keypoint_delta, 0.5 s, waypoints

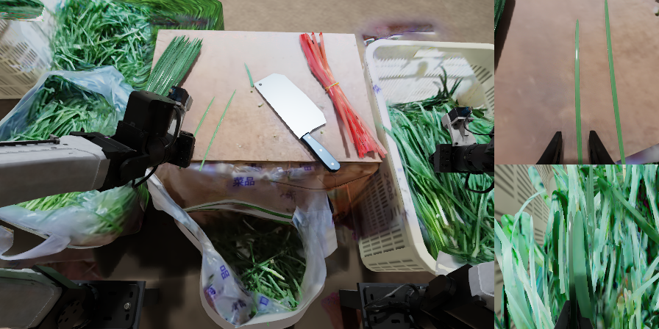R 484 611 291, 1 91 41, 100 1 -3, 8. L -139 532 299, 21 79 58, 94 0 -34, 28. Camera 561, 0 91 41, 100 0 0

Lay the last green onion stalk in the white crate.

R503491506504496510495496511 L503494505509492507501493511
